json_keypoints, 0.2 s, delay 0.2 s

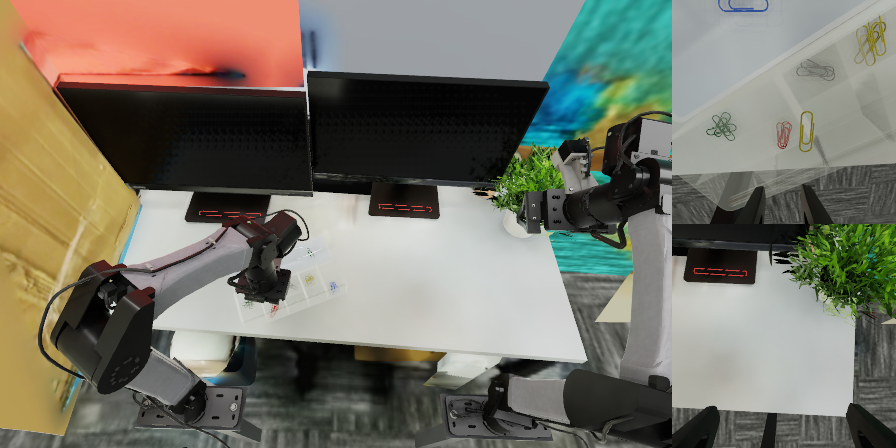R 284 -353 321, 47 0 -88, 1 -100 1, 92. L 214 171 81, -1 1 -100, -12 -99 0, 26. Camera -100 22 838, 57 1 -82, 3 -100 1
{"right": {"points": [226.9, -352.8, 426.9, 282.9, -296.9, 320.7, 284.3, -408.9, 321.5]}, "left": {"points": [215.4, 170.2, 201.5, 210.9, 147.8, 81.4, 216.7, 193.9, 81.6]}}

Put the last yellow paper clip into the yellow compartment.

{"right": {"points": [226.8, -352.8, 426.9, 282.9, -296.9, 320.8, 284.2, -408.8, 321.6]}, "left": {"points": [233.5, 157.6, 211.5, 228.3, 134.2, 91.6, 234.6, 180.9, 91.4]}}
